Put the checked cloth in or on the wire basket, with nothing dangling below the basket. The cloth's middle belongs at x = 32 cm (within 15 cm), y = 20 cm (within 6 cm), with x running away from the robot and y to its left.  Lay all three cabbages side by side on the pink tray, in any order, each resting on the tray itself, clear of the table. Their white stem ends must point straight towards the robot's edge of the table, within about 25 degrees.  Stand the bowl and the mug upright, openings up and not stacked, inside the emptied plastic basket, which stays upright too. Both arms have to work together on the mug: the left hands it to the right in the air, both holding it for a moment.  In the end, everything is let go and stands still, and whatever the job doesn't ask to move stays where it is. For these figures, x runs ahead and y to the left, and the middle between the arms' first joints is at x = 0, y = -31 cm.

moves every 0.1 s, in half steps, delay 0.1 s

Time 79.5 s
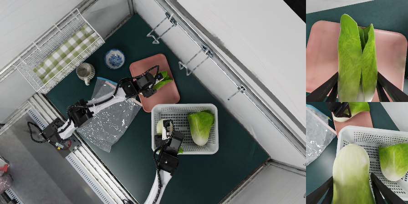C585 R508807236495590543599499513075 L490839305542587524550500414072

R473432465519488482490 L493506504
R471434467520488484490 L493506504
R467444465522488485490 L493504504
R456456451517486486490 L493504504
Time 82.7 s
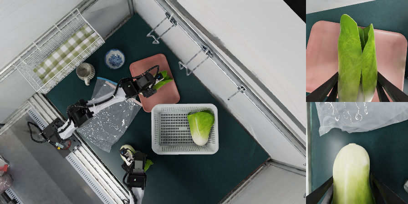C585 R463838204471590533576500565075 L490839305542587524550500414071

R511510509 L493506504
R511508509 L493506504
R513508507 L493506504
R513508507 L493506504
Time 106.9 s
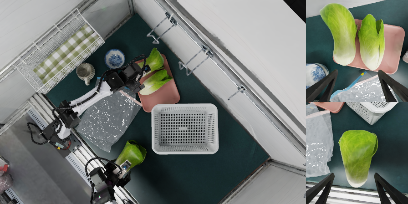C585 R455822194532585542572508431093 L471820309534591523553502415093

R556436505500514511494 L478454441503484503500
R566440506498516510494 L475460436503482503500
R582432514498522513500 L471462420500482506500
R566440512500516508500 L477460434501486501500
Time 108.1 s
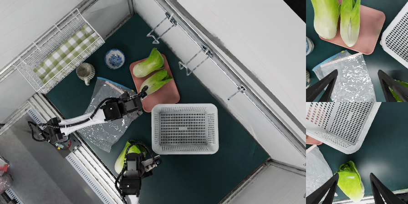C585 R487812204530592527542512410072 L467813274526593525563503423093

R566464503501512507493 L474468440503488497500
R569466504501514507493 L468472437501486499500
R583466507501518510500 L464472427501486499500
R568468502501514507500 L472470441503488497500
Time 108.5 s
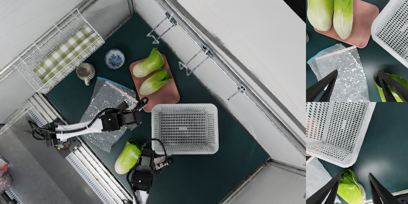C585 R499811207528593522532513406066 L466812262525593525565503424093

R565470499504512507493 L469472441504488496500
R568470499504514507493 L466474441504486496500
R582468505505518509500 L464474432504486496500
R569468501505514506500 L469472447504490496500
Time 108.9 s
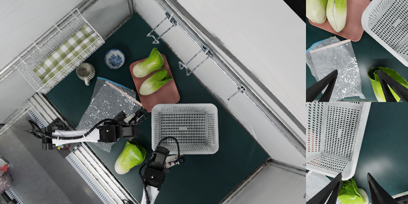C585 R510812209526595519522514403059 L464810250526593525567502426093

R561472498505512506500 L468474448504488496500
R558470498505512506500 L465478445504488496500
R571468505507514504500 L462480434506488495500
R559470499506512503500 L466480449504490496500
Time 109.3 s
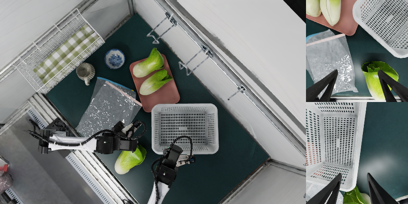C585 R521813211524595518512515402059 L463809238528592526568500427093

R543470493506510503500 L466482452504488496500
R530468491504506502500 L465486451506488495500
R528464495507506502500 L459488439506488495500
R524464494506504500500 L465488454506490495500
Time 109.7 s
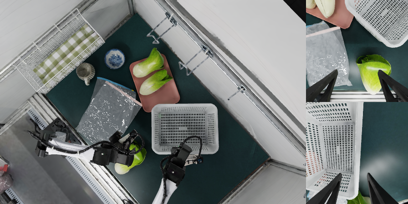C585 R528814213523596517506516402059 L461810225530592526569498427093

R519466488504504499500 L466490458506488495500
R510466488 L467494457506488495500
R506464489 L463500447506488495500
R506464489 L469498458506492497500
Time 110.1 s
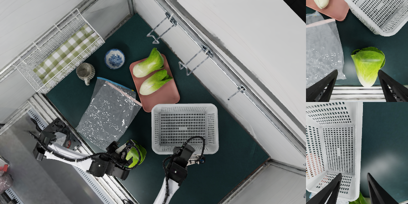C585 R530814213522596517504517402059 L458811214532591526570496428093

R506464489 L470508462507490499500
R506466492 L470518462511488500500
R504474493 L468528451513488502500
R500478494 L470524462513492502500
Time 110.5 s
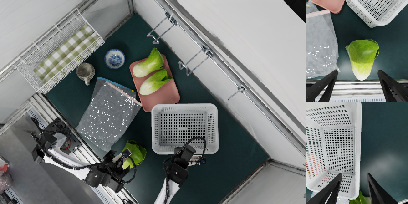C585 R531812212522596518503517402059 L454812203534591526570494429093

R499484496 L475522474514490500500
R500484497 L479516484516490499500
R500488500 L481518485516490499500
R501494501 L481516485514492500500
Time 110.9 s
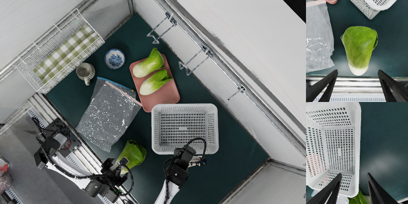C585 R531810212523596518504518402059 L452818194533590528572496430093

L483508491513494499500
L489500502513494499500
L490496504513496499500
L491496505513496499500
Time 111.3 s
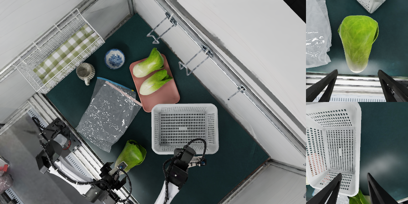C585 R531809211523595519504518402059 L450821190532590530573497431093

L490496504513496499500
L491496503513498499500
L491494503513498499500
L494492505513498499500
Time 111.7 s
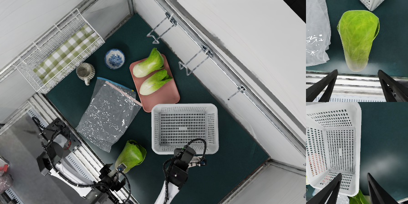C585 R531809212523595519504519402059 L449823188532589532573498432093

L495488510513498499500
L497486514511498500500
L497484517511498500500
L497484517511498500500
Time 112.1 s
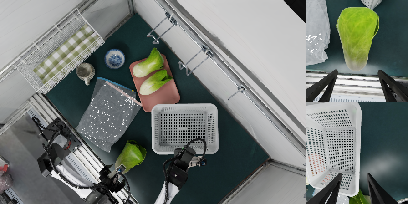C585 R531809212523595519504519402059 L448824186532589533574498432093

L497484517511500500500
L495484518511500500500
L495486515508500500500
L495492510506500500500
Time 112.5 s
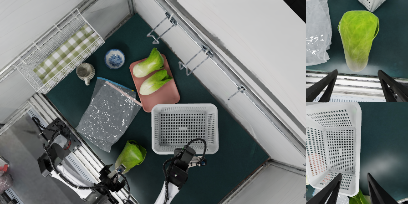C585 R531809212523595519504519402059 L448823187532588535574500433093

L497494506
L499496501
hold
hold
